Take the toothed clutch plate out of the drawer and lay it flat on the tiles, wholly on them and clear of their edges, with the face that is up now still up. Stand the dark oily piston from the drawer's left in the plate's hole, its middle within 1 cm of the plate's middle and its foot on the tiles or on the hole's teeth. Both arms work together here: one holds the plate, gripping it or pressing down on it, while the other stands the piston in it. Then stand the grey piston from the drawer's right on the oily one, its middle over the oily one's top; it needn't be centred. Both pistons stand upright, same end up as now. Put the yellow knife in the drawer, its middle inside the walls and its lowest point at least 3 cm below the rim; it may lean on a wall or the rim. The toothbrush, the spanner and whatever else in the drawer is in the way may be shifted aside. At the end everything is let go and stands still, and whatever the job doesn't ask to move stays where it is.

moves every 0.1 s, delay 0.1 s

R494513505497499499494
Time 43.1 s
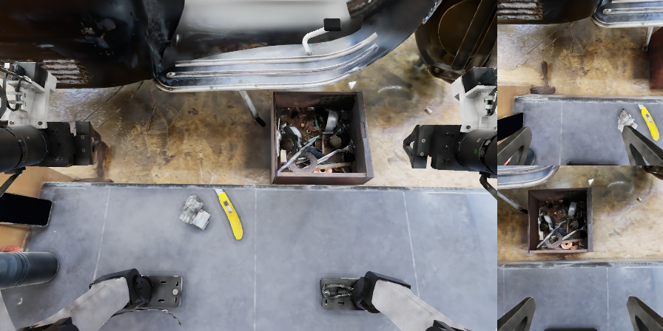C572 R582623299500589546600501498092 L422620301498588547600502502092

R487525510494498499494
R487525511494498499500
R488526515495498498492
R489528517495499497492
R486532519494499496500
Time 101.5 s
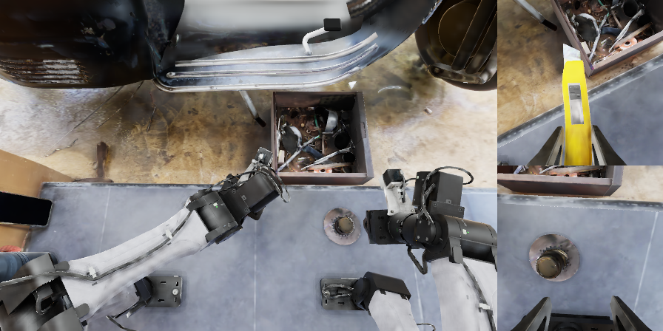C572 R575670269498598521600500505060 L503674293523585548590501455028

L502497501
hold
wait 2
L510503508500506500490
L519506517500511500490
L530509525500517500490
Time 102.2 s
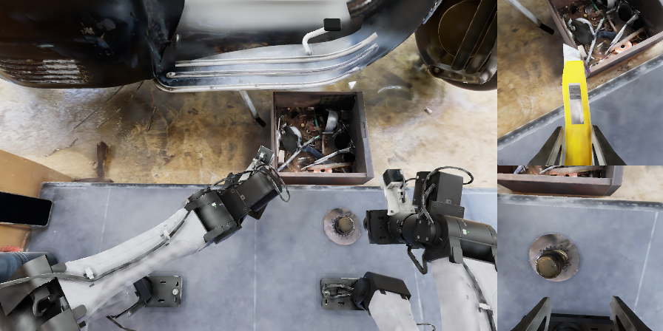C572 R575670269498598521600500505060 L505673294526584547588500453028

L539512530500521500490
L536510524500519500490
L537510523500521500490
L538510524500522500490
L534511521500519500490
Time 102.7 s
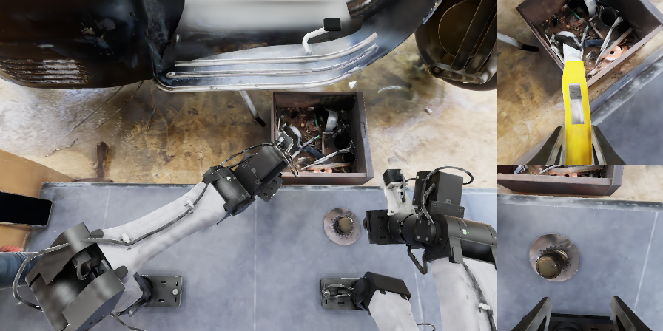C572 R575670269498598521600500505060 L516676305535584541576500435028

L534514522500520500490
L535515522499522500490
L532514520499519500490
L532516520499520500490
L533518518498522501490
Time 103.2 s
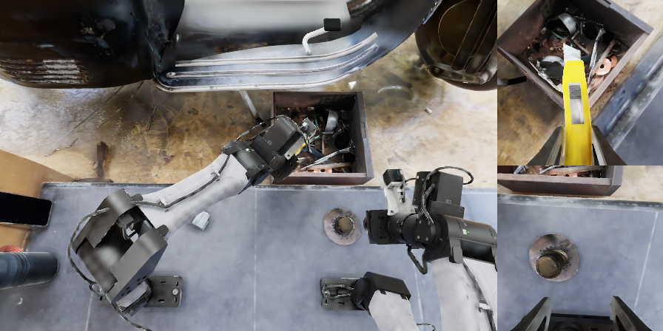C572 R575670269498598521600500505060 L527679315544583535561501421028

L529519516497520502490
L527523514496520503490
L526527513495522504490
L523526510495519504490
L520536507494518505490
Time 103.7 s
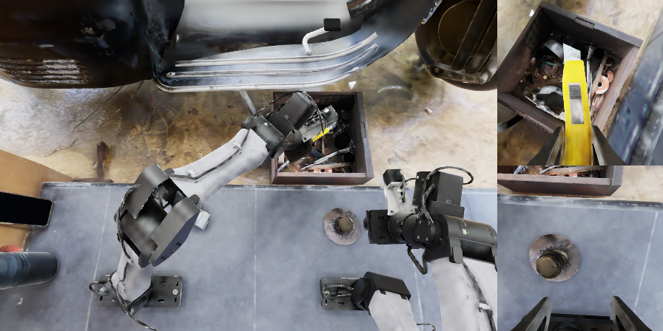C572 R575670269498598521600500505060 L540680327553581527542503409028

L517544504493517505490
L519548506493517505490
L513557502493513505490
L508561498493509505490
L505562495493507504490
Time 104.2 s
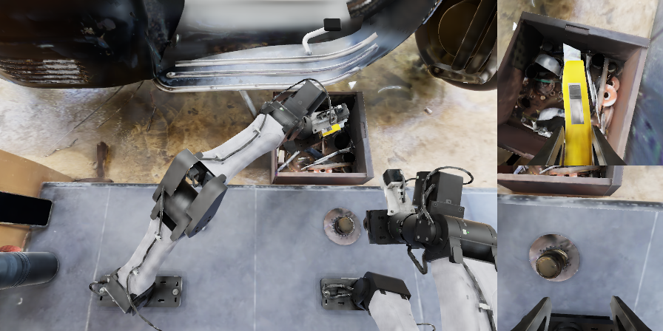C572 R575670269498598521600500505060 L547692333554582518528504404028

L507562497494505503490
L508560499495504501490
L510558501497503500490
L510556502497502499490
L511554502498502498490
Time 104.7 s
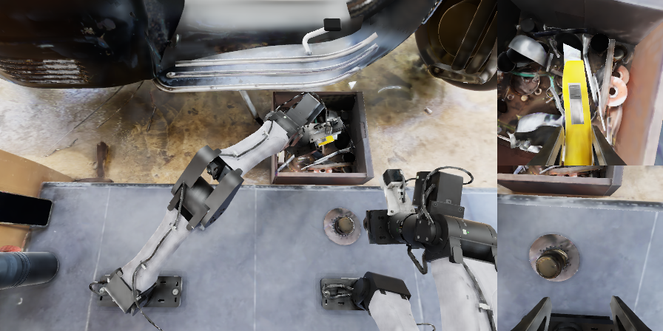C572 R575670269498598521600500505060 L548711334551585514525501403028

L510550501498502498490
L509546500498502499490
L508542500498502499490
L507541499497502499490
L505534496497502499490
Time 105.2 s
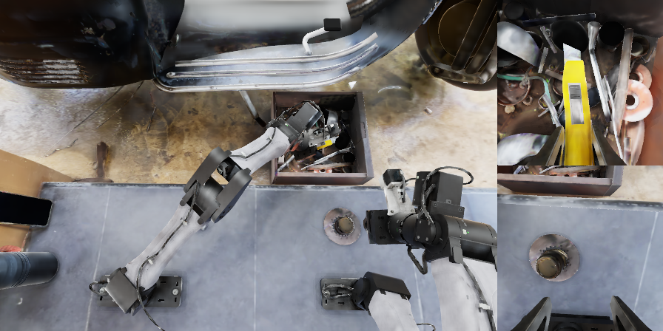C572 R575670269498598521600500505060 L551723337552584515525502403028

L502528494497502500490
L501521492496502500517
L501519493497502500517
L501519493497502500512
L500521492496502501500
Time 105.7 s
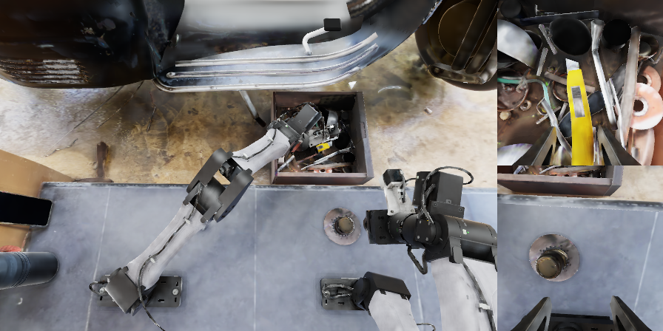C572 R575670269498598521600500505060 L552725337553583515525502403044

L499520491496502501500
L497516491496501502500
L495494491497501501500
L494474492
L491456489
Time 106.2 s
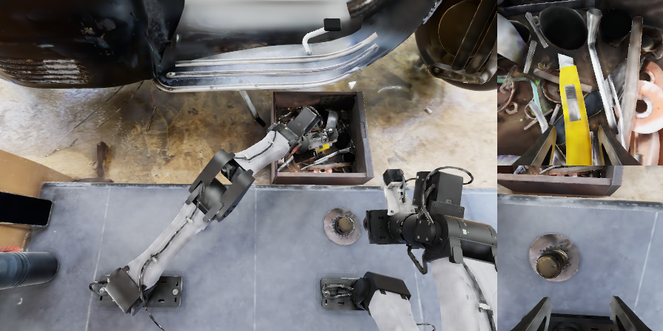C572 R575670269498598521600500505060 L551731334552585510523498403044

L491433493
L490414494503499499508
L494427498504499498508
L490431493
L482438486500500501507
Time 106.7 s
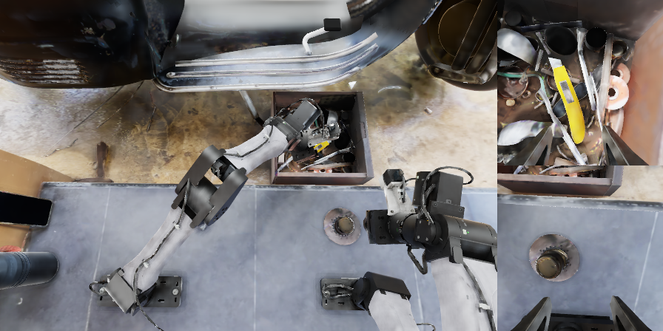C572 R575670269498598521600500505060 L549710332554583513523500403052

L475435480498500502507
L475425480499499501511
L475418481501499500508
L476427483500499501508
L476440483
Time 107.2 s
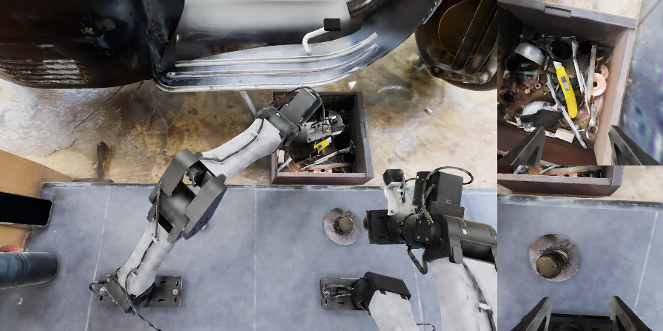C572 R575670269498598521600500505060 L543687326554583513523500403068

L480465486498499503500
L483481488497499503500
L486488491498499503500
L487488492
L489487494
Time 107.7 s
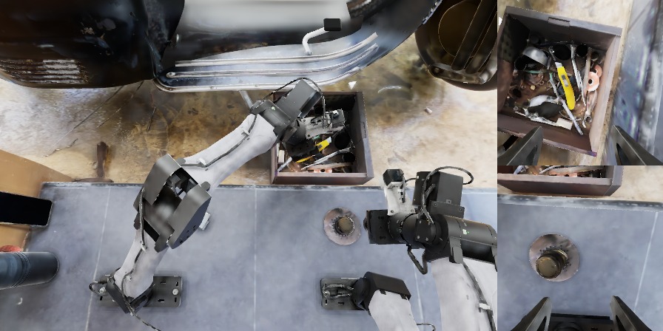C572 R575670269498598521600500505060 L541681324553584512523499403070

L489487494
L491486496
L494487499
L497493501
hold
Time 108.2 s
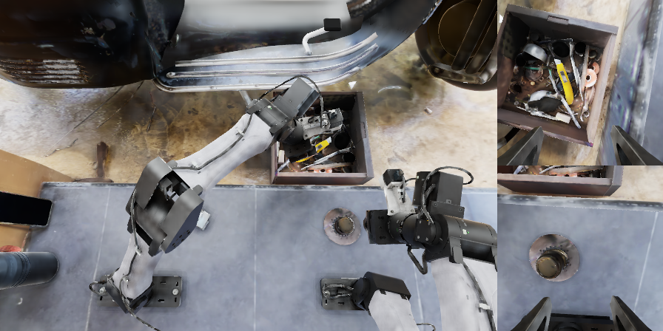C572 R575670269498598521600500505060 L538677323553584512524499403070

L499504500
L500504500
L500503500
L500503501
L500503501
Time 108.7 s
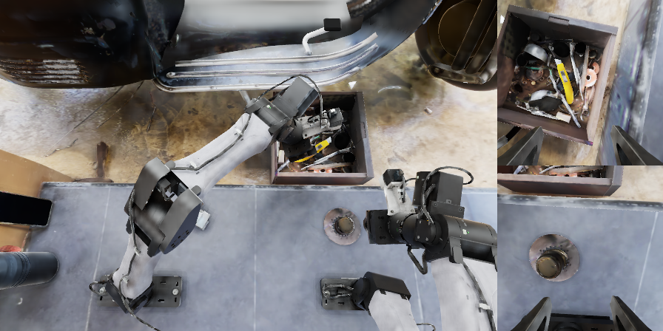C572 R575670269498598521600500505060 L538677323553584512524499403070

L500503501
L500503501
L500503501
L500503501
L500503500
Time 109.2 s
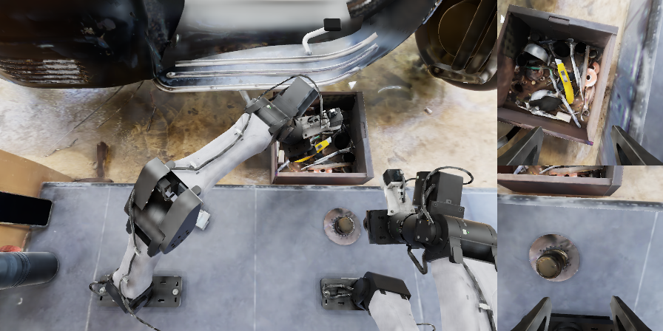C572 R575670269498598521600500505060 L538677323552584512524499403070

L500503500
L500503500
L501502500
L501502500
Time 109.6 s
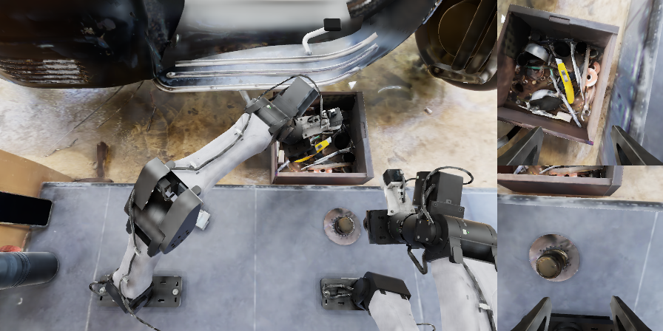C572 R575670269498598521600500505060 L538677323552584512524499403070

L501502500
L501502500
L501502500
L501502500
L501502500
done
